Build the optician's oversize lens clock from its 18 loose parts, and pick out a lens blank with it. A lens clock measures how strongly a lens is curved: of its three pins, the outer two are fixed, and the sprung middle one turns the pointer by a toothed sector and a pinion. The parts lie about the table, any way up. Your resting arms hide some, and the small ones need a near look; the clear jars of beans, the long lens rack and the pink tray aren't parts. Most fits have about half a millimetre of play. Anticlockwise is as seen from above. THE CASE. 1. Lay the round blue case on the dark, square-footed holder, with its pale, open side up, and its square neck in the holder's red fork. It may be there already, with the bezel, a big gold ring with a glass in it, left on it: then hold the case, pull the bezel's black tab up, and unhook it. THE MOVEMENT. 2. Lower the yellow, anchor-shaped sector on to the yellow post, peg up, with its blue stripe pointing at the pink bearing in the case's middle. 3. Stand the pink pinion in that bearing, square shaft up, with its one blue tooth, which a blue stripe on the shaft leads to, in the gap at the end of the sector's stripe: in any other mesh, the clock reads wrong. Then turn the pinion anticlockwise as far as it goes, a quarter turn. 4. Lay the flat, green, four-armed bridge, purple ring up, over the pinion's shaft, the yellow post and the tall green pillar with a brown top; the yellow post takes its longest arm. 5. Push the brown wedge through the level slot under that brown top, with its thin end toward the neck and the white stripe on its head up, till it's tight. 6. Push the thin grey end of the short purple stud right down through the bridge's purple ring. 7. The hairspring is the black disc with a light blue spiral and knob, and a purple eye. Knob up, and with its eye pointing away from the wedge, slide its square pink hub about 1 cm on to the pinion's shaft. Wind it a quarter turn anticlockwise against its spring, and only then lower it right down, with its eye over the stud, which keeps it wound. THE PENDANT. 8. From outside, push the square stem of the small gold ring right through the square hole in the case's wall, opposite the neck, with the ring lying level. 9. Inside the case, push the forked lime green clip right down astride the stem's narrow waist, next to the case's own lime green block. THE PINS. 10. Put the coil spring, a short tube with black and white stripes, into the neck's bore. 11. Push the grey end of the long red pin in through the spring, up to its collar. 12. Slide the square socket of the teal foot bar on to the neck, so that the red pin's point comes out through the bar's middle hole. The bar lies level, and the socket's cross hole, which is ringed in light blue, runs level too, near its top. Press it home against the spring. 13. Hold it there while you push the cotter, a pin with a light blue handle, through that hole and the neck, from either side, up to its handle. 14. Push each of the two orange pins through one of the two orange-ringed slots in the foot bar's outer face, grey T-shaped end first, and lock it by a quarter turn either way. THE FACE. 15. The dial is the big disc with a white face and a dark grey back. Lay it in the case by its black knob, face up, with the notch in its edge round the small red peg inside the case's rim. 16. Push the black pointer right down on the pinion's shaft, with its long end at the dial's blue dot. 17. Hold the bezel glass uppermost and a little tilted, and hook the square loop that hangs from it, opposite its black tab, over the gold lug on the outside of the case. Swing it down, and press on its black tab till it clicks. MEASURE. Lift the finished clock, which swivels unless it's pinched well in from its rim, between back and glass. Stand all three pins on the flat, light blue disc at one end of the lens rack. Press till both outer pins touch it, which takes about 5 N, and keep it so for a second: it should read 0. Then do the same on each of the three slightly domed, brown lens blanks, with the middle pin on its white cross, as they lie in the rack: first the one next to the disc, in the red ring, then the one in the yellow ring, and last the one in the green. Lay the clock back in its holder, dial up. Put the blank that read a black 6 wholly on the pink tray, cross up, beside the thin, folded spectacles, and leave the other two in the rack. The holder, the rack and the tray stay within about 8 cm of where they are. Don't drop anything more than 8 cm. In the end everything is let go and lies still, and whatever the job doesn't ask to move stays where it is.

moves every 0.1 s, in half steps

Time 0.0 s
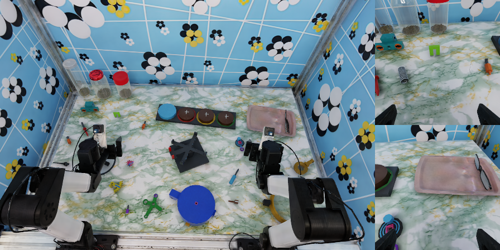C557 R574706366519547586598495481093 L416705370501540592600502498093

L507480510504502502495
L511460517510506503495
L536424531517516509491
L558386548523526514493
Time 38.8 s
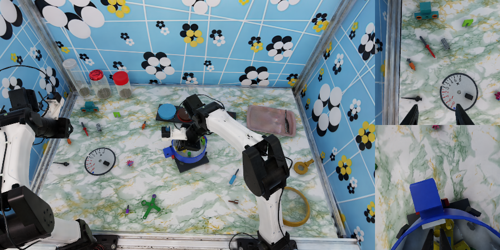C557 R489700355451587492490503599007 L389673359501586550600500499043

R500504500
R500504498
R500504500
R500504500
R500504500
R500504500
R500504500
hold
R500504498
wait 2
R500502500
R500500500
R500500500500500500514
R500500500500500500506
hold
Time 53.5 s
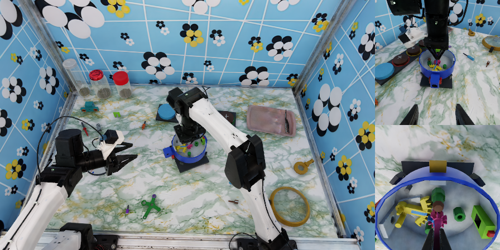C557 R500696359500600499592500540007 L454669336584534543546499411043

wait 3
R500504500
R498508500
R500510500
R498512500
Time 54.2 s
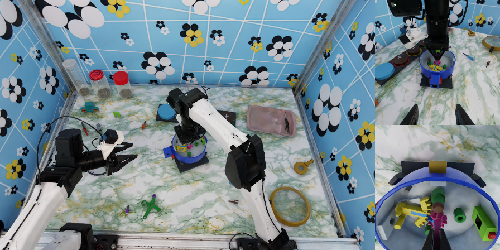C557 R500697359500600499592500540007 L454669336584534543546499411043

R500514500
R498516502
R500514502
R498508502
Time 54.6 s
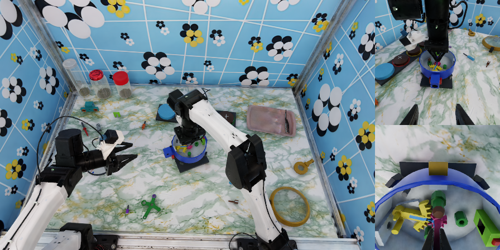C557 R500699359500600499592500540007 L454669336584534543546499411043

R498506500
R498506500
R498506502
R500506502
R500506502
R498506500
R498506500
R500506500
R500506500
R500506500
R500506500
R500506500
R500506500498486500494
R500506502500472500494
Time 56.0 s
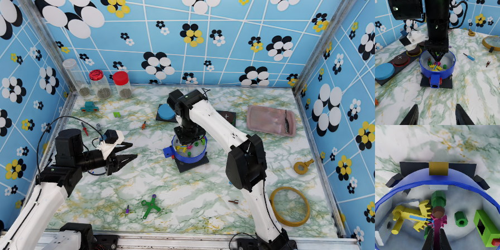C557 R500699359500600499591500541007 L454669336584534543546499411043

R500506500500456500494
R498506500500446500494
R498506500500440500495
R500506500500436500495
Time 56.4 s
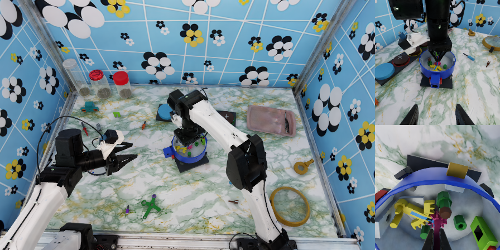C557 R500699359500600500580500561007 L454669336584534543546499411043

R500506500500434500494
R498506500500434500494
R498506500498434498494
R498506500498434498494
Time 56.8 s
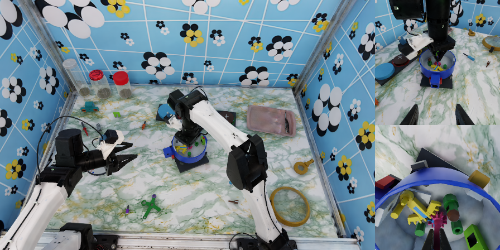C557 R500699359500600500559500581007 L454669336584534543546499411043

R498506500498434498494
R498506502500434500494
R498506502500434500494
R498506502500434500494
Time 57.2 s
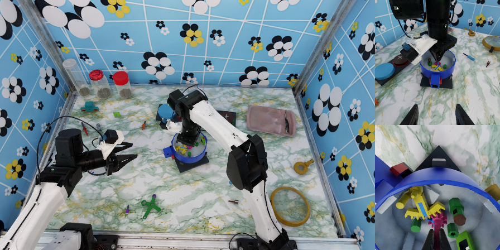C557 R500699359500600500533500594007 L454669336584534543546499411043

R500506500498434498494
R500506500498434498494
R500506500500434498494
R498506502500434498494
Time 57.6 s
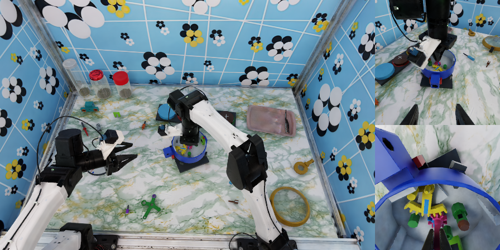C557 R500699359500600500504500600007 L454669336584534543546499411043

R498506502500434498494
R500506502500434498494
R498506502500434498494
R498506502500434498494
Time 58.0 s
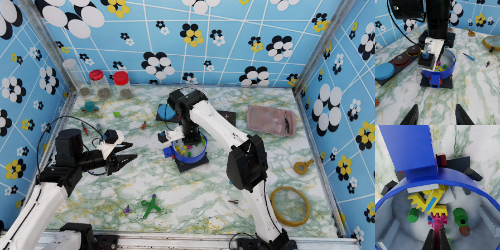C557 R499699359500600501475499597007 L454669336584534543546499411043

R498506502500442498494
R500506502500450498494
R500506502500464498494
R498506500498476500494
